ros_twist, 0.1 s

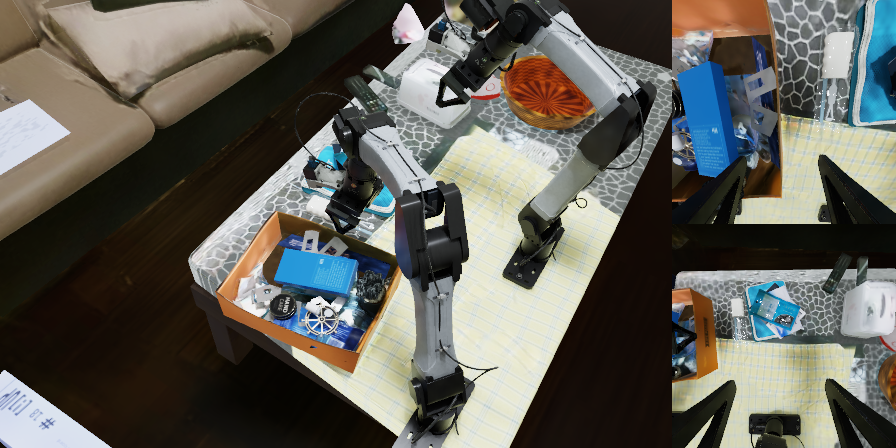R 274 -265 312, 48 3 -88, 2 -100 -2, 92. L 328 19 154, 14 3 -99, 11 -99 -1, 75. Camera -95 683 1060, 37 -53 -76, -82 -57 0

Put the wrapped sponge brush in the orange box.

right_twist: {linear: {x: 0.000, y: 0.000, z: 0.000}, angular: {x: 0.00, y: 0.00, z: 0.00}}
right_gripper: {position: 0.092}
left_twist: {linear: {x: 0.200, y: -0.171, z: -0.064}, angular: {x: -0.21, y: -0.39, z: 0.04}}
left_gripper: {position: 0.069}
